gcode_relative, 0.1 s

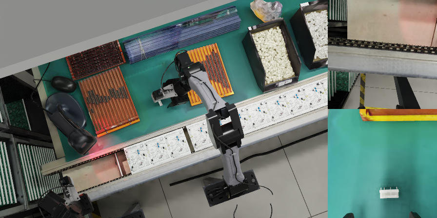R 411 -105 45, -9 59 -81, 100 7 -6, 55. L 142 320 104, 17 2 -99, 9 -100 0, 30. Camera 149 -5 1337, 18 -6 -98, -33 -94 0

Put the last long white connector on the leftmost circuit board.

T1 G91 G1 X0.3 Y-0.8 Z-2.4 A1.2 B-0.1 C0.4 S55.8
